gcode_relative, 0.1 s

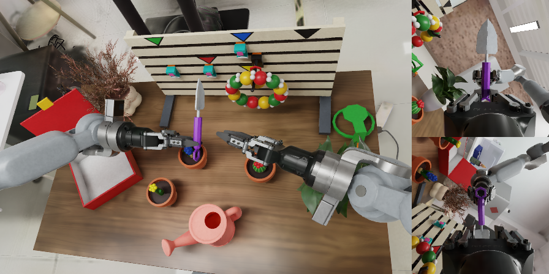R 395 -51 297, 35 94 1, -46 16 87, 37. L 388 19 271, -12 -99 10, -47 15 87, 16. Camera 162 -186 857, 36 28 -89, 11 -96 -26

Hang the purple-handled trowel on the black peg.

T1 G91 G1 X0.4 Y-0.3 Z-0.4 A0.0 B0.0 C0.0 S36.9
T2 G91 G1 X0.2 Y-1.2 Z0.5 A0.0 B0.0 C0.0 S0.0
